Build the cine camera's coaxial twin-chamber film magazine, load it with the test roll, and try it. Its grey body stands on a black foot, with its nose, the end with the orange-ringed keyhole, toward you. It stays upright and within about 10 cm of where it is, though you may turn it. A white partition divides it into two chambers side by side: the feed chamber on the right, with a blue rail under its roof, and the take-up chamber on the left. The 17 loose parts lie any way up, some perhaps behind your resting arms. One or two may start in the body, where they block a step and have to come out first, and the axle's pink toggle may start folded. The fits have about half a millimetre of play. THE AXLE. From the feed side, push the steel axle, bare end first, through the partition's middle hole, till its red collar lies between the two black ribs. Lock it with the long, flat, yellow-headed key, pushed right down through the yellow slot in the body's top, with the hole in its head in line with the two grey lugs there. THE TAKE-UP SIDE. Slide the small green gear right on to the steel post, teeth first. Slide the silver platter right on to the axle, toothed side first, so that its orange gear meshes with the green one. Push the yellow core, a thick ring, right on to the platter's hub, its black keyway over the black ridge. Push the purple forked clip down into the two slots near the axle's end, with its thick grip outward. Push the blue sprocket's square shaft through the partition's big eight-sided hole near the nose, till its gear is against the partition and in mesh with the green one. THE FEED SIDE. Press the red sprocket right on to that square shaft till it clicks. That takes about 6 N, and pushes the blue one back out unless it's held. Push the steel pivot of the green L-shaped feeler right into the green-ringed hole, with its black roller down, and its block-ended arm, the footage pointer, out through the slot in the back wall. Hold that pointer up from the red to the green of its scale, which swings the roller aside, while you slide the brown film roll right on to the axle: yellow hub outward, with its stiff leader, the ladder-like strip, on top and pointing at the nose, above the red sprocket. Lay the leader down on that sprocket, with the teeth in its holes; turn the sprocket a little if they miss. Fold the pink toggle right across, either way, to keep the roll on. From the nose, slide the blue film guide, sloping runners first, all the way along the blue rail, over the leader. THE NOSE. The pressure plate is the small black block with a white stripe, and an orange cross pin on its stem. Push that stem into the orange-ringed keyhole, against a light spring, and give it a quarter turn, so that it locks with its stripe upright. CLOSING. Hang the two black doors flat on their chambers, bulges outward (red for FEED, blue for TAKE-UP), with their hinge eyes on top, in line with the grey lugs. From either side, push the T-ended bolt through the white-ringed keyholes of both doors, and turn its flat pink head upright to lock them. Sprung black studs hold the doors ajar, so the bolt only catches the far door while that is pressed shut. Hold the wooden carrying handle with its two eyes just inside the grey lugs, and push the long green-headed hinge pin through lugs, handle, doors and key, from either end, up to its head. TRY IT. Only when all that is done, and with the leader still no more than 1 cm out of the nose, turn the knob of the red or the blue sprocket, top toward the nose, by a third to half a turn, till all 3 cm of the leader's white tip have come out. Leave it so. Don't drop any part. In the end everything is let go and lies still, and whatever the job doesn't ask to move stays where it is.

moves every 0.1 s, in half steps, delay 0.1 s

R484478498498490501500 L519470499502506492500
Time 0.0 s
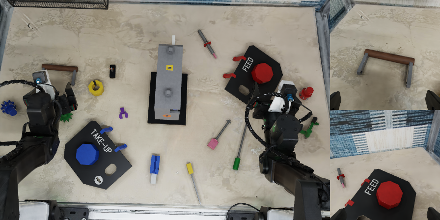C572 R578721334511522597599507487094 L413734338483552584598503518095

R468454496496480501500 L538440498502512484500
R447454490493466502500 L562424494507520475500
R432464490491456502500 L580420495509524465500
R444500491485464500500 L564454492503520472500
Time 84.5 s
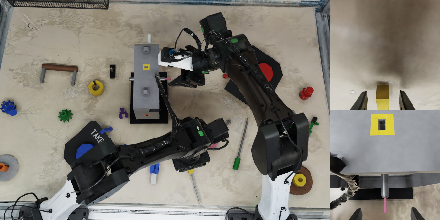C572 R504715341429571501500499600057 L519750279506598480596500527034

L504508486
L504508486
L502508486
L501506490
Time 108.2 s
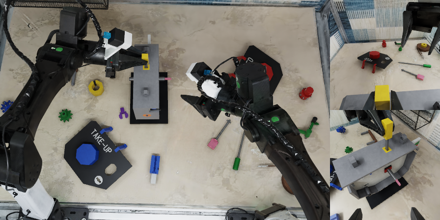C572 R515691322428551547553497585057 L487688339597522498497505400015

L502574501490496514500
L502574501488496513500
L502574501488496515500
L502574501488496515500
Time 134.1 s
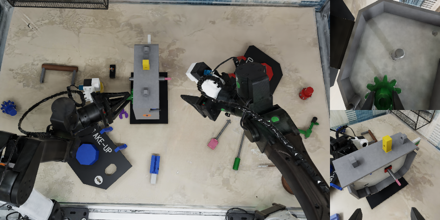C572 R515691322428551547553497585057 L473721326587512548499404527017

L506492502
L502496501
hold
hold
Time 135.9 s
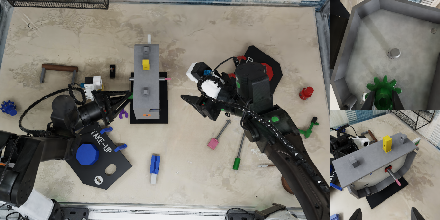C572 R515691322428551547553497585057 L474720327588512547499404527017

L516498502
L510500503
L505500503
hold
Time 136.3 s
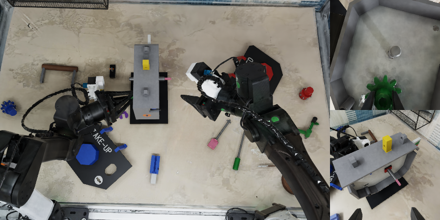C572 R515691322428551547553497585057 L476720327588512547499403526017

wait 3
L508500502
L514500502
L514500502
L514500502
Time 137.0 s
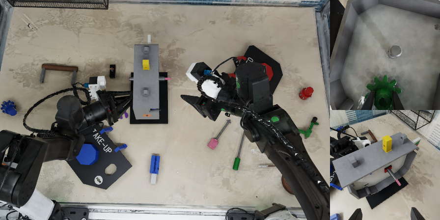C572 R515691322428551547553497585057 L478720327588512547500403526017

L514500502
L512500503
L510500503
L506500502
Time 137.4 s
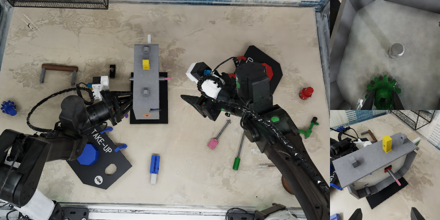C572 R515691322428551547553497585057 L480720327588512547500403526017

hold
hold
hold
hold
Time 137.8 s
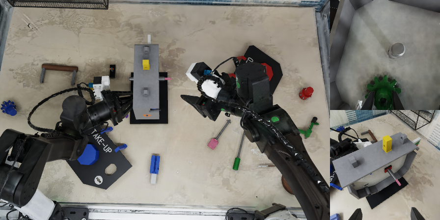C572 R515691322428551547553497585057 L480720327587512547500403526017

L502500501
L504500501
L504500501
L504500499
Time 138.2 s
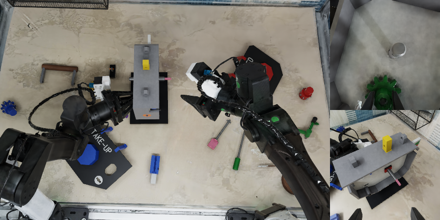C572 R515691322428551547553497585057 L480720327588512547499404526017

L504500499
L504500501
L504500499
L504500499
L504500501
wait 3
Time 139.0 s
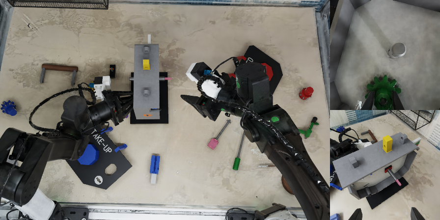C572 R515691322428551547553497585057 L481720327587512547499403526017

L502500501500500500538
L502500501500500500538
L501500498500500500529
L492502500
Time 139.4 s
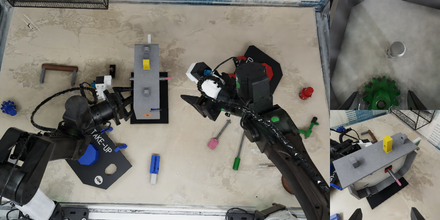C572 R515691322428551547553497585057 L482719327588511547499403525053

L492504500
L492504498
L495504497
L494504498
L494504498
L485502494
L475500491
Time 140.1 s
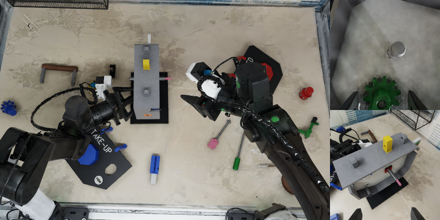C572 R515691322428551547553497585057 L481720327587512547499404526053

L480496490
L485486488
L490482483506504500500
L488484482504504499500
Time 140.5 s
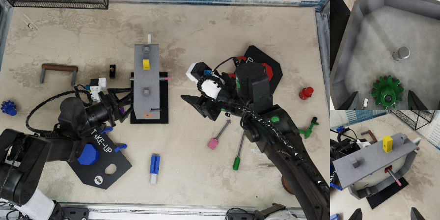C572 R515691322428551547553497585057 L477721326586513549499404528053

L488484484504504499500
L488484484504506499500
L488486482504506499500
L490488483504506499500
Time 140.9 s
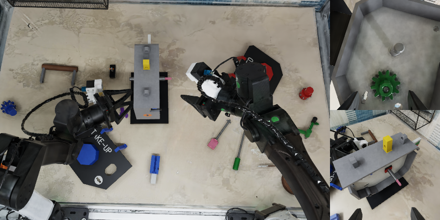C572 R515691322428551547553497585057 L474720325586512550498404528053

L496490484504506501500
L501490488504506501500
L505488491506506502500
L504492493504506501500
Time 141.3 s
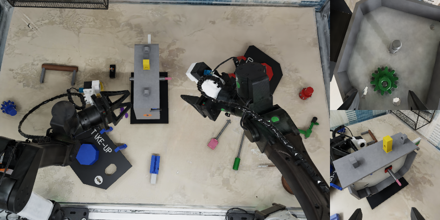C572 R515691322428551547553497585057 L473719324586512549498404527053

L504496493504506501500
L504496493
L503496495
L501496496
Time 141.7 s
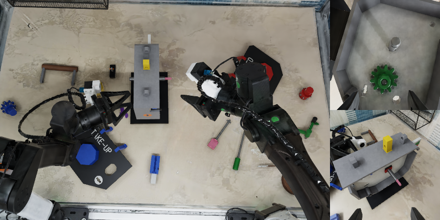C572 R515691322428551547553497585057 L474719323587512548499403526053

hold
hold
hold
hold
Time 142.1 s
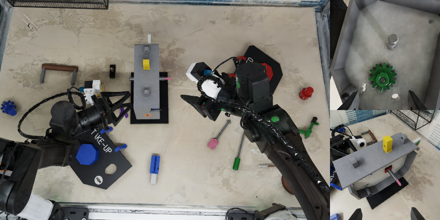C572 R515691322428551547553497585057 L474719323587511547499403525053

L476510520494484507500
L452518539490470514500
L457516538493472512500
L447522542490468516500
L439532544487464519500
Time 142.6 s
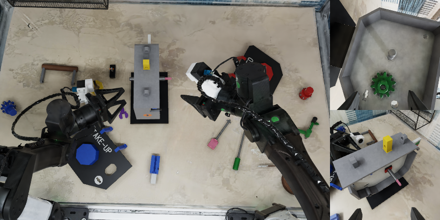C572 R515691322428551547553497585057 L468720327581517556501404529053

L421532547485456525500
L412532549484454529500
L408534542482454530500
L404538534479454532500
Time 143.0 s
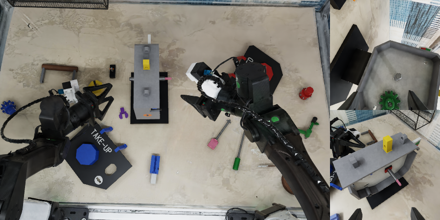C572 R515691322428551547553497585057 L456724332566530569505407536053

L402542519477456533500
L399542512476458535500
L428532508483470526500
L427530501482470528500
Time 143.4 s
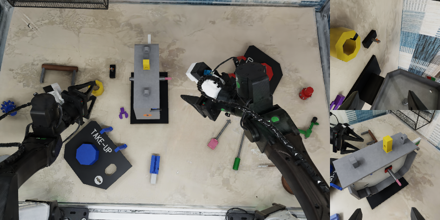C572 R515691322428551547553497585057 L442729334546545576510412546053

L421530495480470530500
L432520498483474524500
L425518492483472526500
L422522483478472529500
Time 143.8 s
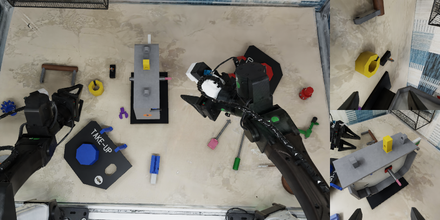C572 R515691322428551547553497585057 L434732332532556576514417555053

L434518484481476524500
L428516476480476528500
L423518469478476529500
L433514474481478526500
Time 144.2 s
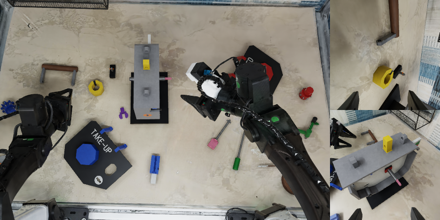C572 R515691322428551547553497585057 L424735328517566573517425564053

L428514466478478527500
L426514458473478530500
L434510462476480527500
L432508453474480528491
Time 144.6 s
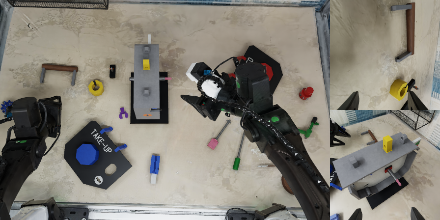C572 R515691322428551547553497585057 L414737323502574567519433572053

L430508444471478530491
L437508448474480526494
L435504441472480528500
L435504435468482529500
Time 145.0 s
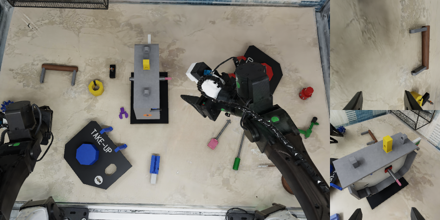C572 R515691322428551547553497585057 L407738316489580559519444580045

L439500440470482527500
L441498433468484529500
L440498424466484528500
L445496427468484527500
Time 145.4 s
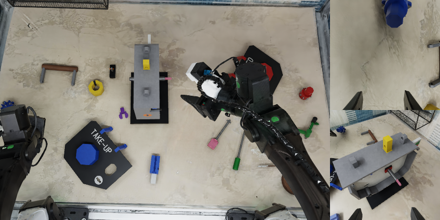C572 R515691322428551547553497585057 L399738307477585547519456588045

L445492421466484526500
L446490415462486527500
L449490420464486526500
L454488417462488525500
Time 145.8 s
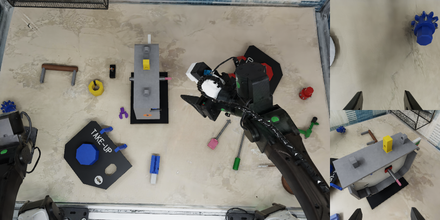C572 R515691322428551547553497585057 L392738296466588534517470594045

L458488418463490523500
L459486421465490522500
L466486435470492519500
L469492446473494517500
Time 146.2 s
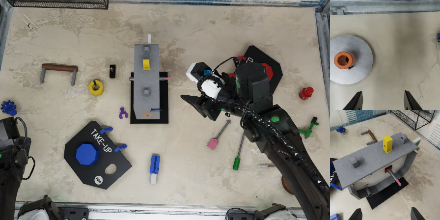C572 R515691322428551547553497585057 L388737287458588521515484598045

L471498455476494514500
L471498461479494515500
L474500464482494514500
L478504465482496512500
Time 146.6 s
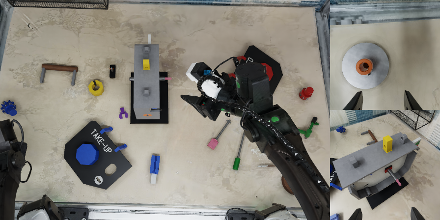C572 R515691322428551547553497585057 L385737283454588515514490599045

L481506464481496509500
L481508464481496509500
L483508464483496510500
L486510467483496508500
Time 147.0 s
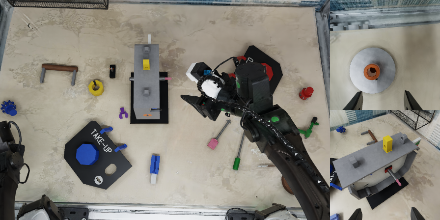C572 R515691322428551547553497585057 L383737281453587512514494599045

L488506474486496507500
L489502480488496507500
L490502483490496508500
L490502483490496508500
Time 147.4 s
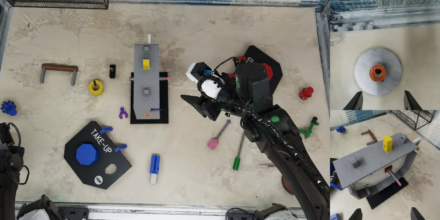C572 R515691322428551547553497585057 L383738279452587510514496599045

L490502483490496508500
L494502484490496506500
L497504487493498502500
L500502492
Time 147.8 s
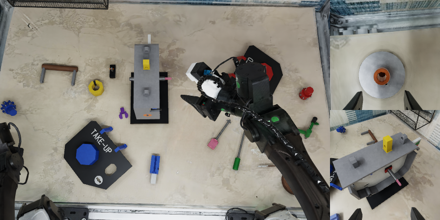C572 R515691322428551547553497585057 L381738278449586507512499599045

L502502494
hold
hold
hold
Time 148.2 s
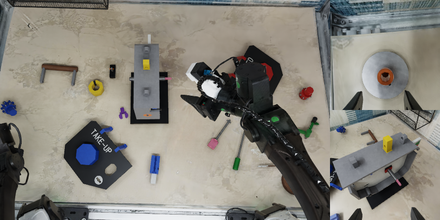C572 R515691322428551547553497585057 L381738277449586506512501599045

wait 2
L498504501501512498500
L495510503501524498500
L495514505501534496500
L494512515502542494500
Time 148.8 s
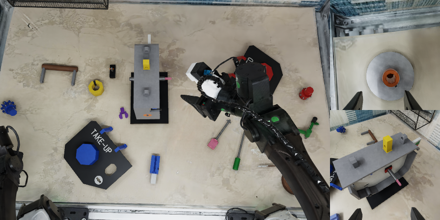C572 R515691322428551547553497585057 L380740275450586506517503598045

L494510523503548495500
L493510527503550495500
L494516529505540497500
L491516533507530498500
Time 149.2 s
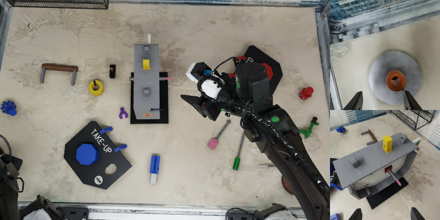C572 R515691322428551547553497585057 L379742274455588512534504594045

L491518535508520500500
L487512532510514501500
L488510530512510501500
L488508528510506501500
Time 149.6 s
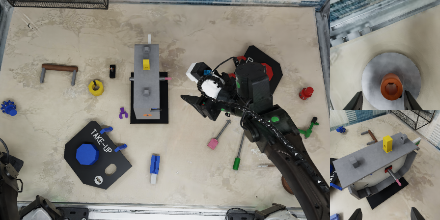C572 R515691322428551547553497585057 L378746275457589514540505592045

L488506530512506503500
L488508528510506501500
L491504525510506501500
L492498523510504501500
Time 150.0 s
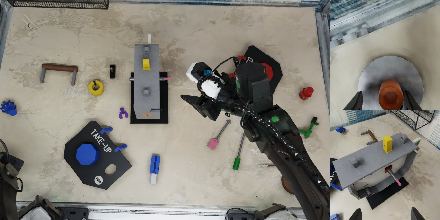C572 R515691322428551547553497585057 L377748276457589515540504591045

L494496523510504503500
L497496520510504501500
L497496518508504500500
L499496518508504500500
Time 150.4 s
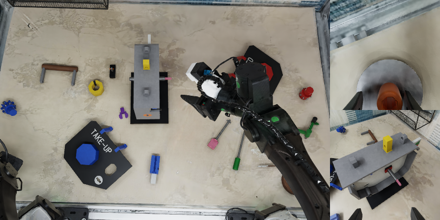C572 R515691322428551547553497585057 L377748277456588516541503591045

L498496516508504500500
L499498512
L500498506
hold
